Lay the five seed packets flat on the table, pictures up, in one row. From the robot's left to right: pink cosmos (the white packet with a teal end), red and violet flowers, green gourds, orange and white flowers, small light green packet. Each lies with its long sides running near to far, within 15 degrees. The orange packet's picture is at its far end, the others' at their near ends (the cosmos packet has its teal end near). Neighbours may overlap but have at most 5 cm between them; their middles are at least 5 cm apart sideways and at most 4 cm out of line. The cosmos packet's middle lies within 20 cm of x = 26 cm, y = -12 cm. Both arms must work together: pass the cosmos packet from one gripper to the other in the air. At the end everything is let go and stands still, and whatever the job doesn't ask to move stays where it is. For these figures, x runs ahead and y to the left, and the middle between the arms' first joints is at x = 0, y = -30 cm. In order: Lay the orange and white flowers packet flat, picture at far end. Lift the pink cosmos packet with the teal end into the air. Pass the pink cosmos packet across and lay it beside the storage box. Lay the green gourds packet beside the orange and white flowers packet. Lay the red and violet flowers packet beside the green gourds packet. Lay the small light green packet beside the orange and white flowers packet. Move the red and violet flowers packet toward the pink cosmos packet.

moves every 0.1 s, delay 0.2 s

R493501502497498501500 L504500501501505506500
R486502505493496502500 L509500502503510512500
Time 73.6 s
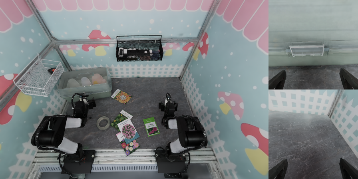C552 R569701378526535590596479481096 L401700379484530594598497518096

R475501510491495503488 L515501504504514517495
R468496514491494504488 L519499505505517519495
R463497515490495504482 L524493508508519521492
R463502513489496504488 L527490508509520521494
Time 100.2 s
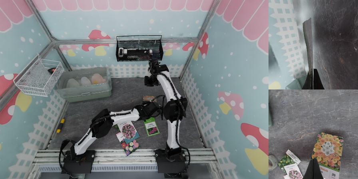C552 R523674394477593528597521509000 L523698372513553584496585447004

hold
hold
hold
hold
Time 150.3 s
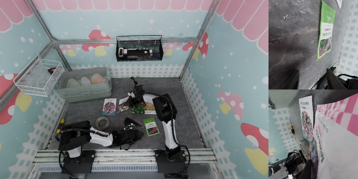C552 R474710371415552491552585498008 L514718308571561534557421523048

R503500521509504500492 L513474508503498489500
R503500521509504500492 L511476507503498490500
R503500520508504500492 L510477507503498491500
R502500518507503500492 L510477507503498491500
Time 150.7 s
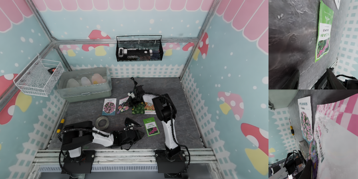C552 R474710372415552492552585499008 L516718308573559535554419523048

R501500513505502500492 L510479506503498491500
R499499508504501500492 L508481505502499493500
R498496505503500500492 L506485503502499494500
R498495503 L504489502501500496500
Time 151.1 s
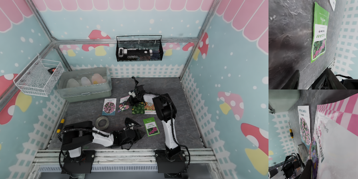C552 R475712375415553496553585501008 L517716309575555537551417522048

R498496502 L503491501
R498497500 L502494500
R499498499 L501496500
hold
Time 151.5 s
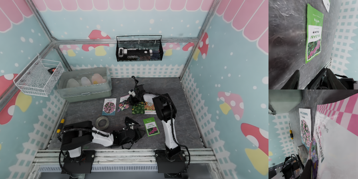C552 R475711377415553498553585503008 L518713310577552538547415522048

hold
hold
R500500498 L501501498
hold
L500501499
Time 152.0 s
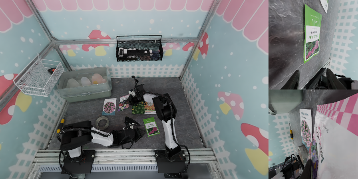C552 R475711377415553498553585503008 L518712310577551538546414522048

L500502498
L499503498
L499502499
L499502499
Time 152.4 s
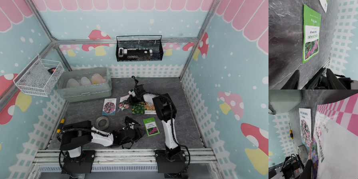C552 R475711377415553498553585503008 L519712310577551538546414522048

R499503500 L505507501500498496500
R499507500 L510511503500496491500
R500505500500500501514 L509511503500496492500
R502503500500500501508 L504511503500496495500
R507502500500500501518 L501502503500497496500
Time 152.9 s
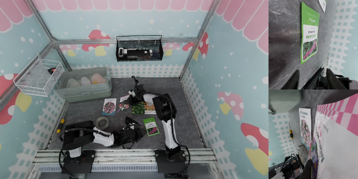C552 R475711377415553498553585503009 L520713311579548538543412522048

R513501500500500501510 L500502503501497497500
R523504499500500501507 L498505502
R531506498 L498507501
R535507495 L497509500
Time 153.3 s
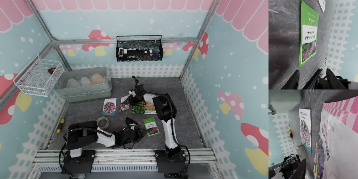C552 R476711378415553499553585504028 L522712311580545539539411523048

R535505492 L496509499
R527493491 L497506498
R521481489498498502500 L499503498
R520481481497497495500
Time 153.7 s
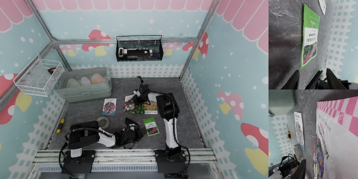C552 R487714380416554500554584503028 L521714312579545541538410523048

R522481475497496488500
R528485469497496483492
R535491466497497479492
R533495470497498482495
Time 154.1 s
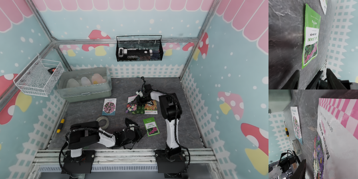C552 R493712375419559496559581502026 L521714312579545542538411523048

R536500466495499481494
R539505462494499479494
R535506464494499481500
R536504464494498481494
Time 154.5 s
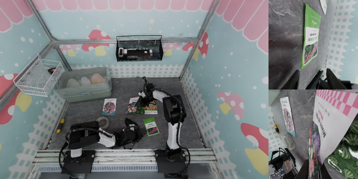C552 R501710368430572494572570503017 L521714312579545542538411523048

R538503463495498480494
R535503465495499482500
R537502463495499480500
R539502462495499479500
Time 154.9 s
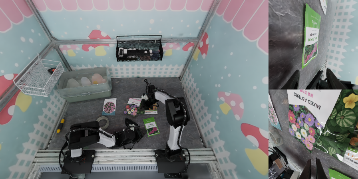C552 R510712359444582490582557502009 L521714312579545542538411523048

R535503466495499481500
R538503463494499480491
R540503462494499479491
R537503464494499481500
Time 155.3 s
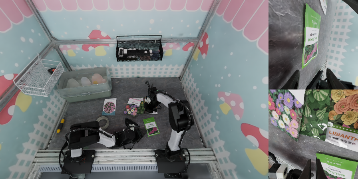C552 R518712352459590487591542503005 L521714312579545542538411523048

R538502463494499481500
R537502464494499481500
R537503463494500481500
R534501466494500481500
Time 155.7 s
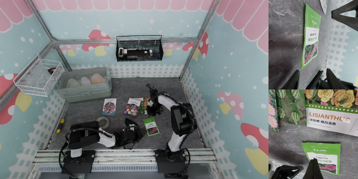C552 R527713344474595484596527504000 L521714312579545542538411523048

R530501470494500481500
R525501474494500483500
R522501475495501484500
R517500478495501488500
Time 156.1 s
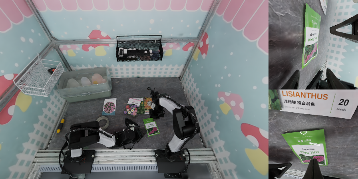C552 R535714337489598481599512505000 L521714312579545542538411523048

R513502481496502491500
R510504485497502494500
R509507485497502495500
R507508487497502496500
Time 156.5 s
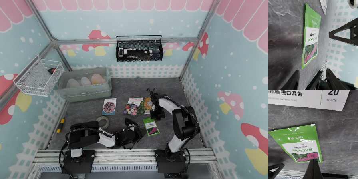C552 R538715335497598479600504506000 L521714312579545542538411523048

R506509489498502496500
R506507490498502496500
R506506490498502496500
R506505490497502496500
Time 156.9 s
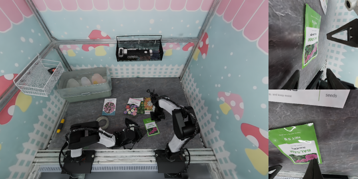C552 R539717334498598479600504506000 L521714312579545542538411523048

R506504489497502496500
R506504488497502496500
R506504488496502496500
R505502490497502497500
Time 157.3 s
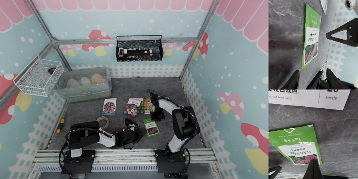C552 R539718334498598480600503506000 L521714312579545541539411523048

R503500494498501498500
R502500495
R501499496
R500499497
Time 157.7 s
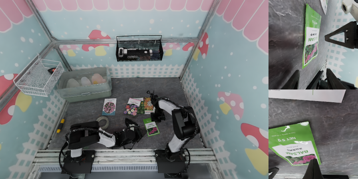C552 R540719332500597478600501504000 L521714312579545541539411523048

R500499498
hold
hold
hold
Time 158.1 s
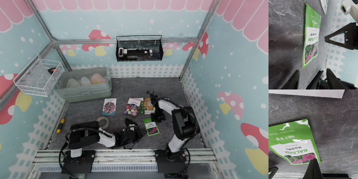C552 R540719331501597477600500504000 L521714312579545541539411523048

hold
R500510500 L501502500
R501520500 L503504499500501500500
R500525501 L503505500
R499527505 L505503501
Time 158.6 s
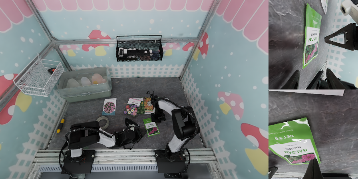C552 R541720330501597476600500504000 L521715311579545541539411523048

R498521508 L506499502
R498516508503500501500 L508496503501500497500
R498511508503500501500 L508495503501500497500
R498511507 L507495503
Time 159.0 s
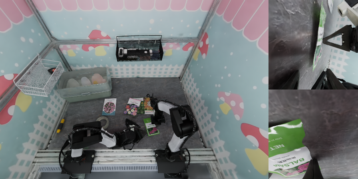C552 R541725329501597474600500504000 L521718311578547540541412524048

R498511507 L506496503
R498510507 L505496503
R498510507 L507498505
R498510507 L509500505
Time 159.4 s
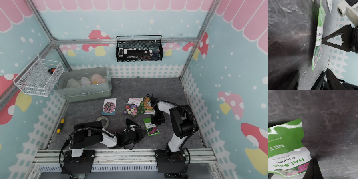C552 R541725329501597474600500504000 L522718311579547540541412523048

R498509507 L511500507
R498508507 L511500508
R498509507 L512501509
R498509507 L514501510
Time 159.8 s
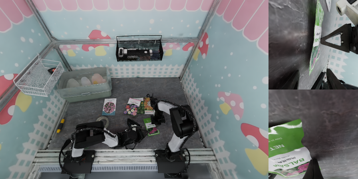C552 R541725329501597474600500504000 L525718312580545540539411523048

R498509507 L517501512
R498508507 L518501514
R498508507 L518501516
R498508507 L518501516
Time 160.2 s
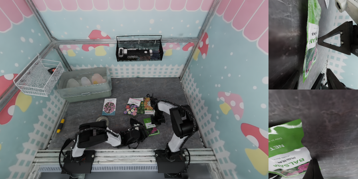C552 R541725329501597474600500504000 L530718313581544539538410522048

R498508507 L514498514500499501492
R498508507 L511495513500499501492
R498506506 L508494514500498500476
R497505506 L508491515501497498480
